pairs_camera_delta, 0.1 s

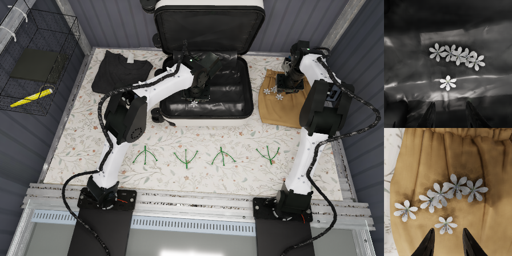R 388 -156 992, 2 30 95, 100 6 -5, 34. L 13 -124 926, 0 15 99, 100 8 -1, 38. Camera 862, 0 -47 -88

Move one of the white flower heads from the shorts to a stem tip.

R: position x=-3 y=+6 z=+4 rotation rx=-2.0 ry=-0.4 rz=-0.4 grip=-1 | L: position x=+3 y=+4 z=+5 rotation rx=-0.2 ry=-0.7 rz=-0.2 grip=-1
